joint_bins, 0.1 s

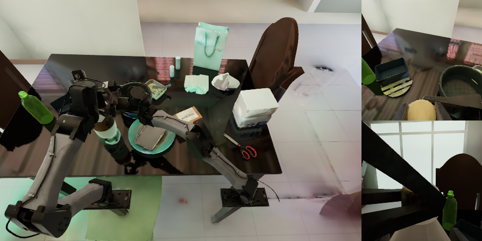R joints 56 152 140 28 -37 10, 313 334 306, -6 97 23, 100 7 -1, 66. L joints -13 56 69 -37 -32 -12, 313 336 355, 86 36 -36, 37 -93 -4, 30. Camera -193 4 897, 57 -3 -82, -2 -100 2

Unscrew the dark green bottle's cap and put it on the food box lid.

128 128 128 128 128 128 156 123 133 132 122 116 118 39
